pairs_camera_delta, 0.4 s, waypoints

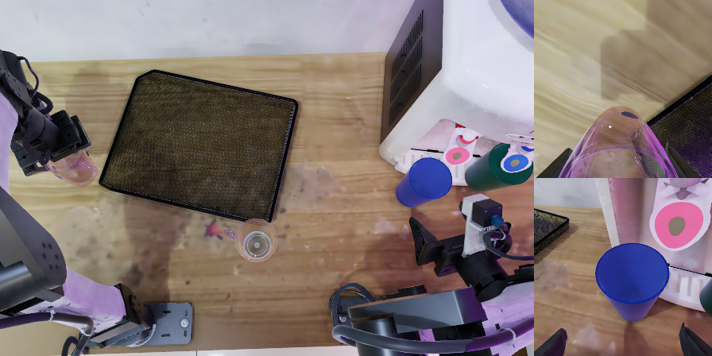R 293 66 713, -26 -69 68, 96 -22 15, 90. L -370 -41 773, -3 26 96, 86 -48 16, 71. Camera 808, 0 -28 -96

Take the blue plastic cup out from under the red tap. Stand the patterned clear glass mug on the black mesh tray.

R: position x=+16 y=-6 z=+10 rotation rx=+6.0 ry=+2.6 rz=-5.6 grip=+2 | L: position x=+33 y=-37 z=-51 rotation rx=+7.3 ry=-5.7 rz=-0.1 grip=-40
